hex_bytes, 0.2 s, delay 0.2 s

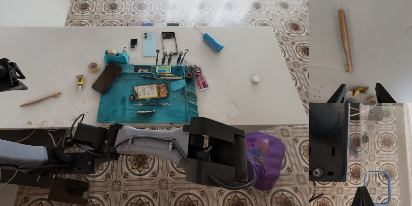R -220 579 30, -53 85 -5, -3 4 100, 2. L -514 489 260, -3 99 14, -35 -14 92, 46. Camera 607, 1 94 34, 100 -1 0

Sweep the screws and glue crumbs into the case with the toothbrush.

8048038048047FE7F4FFF8288298698017F27EC7F5
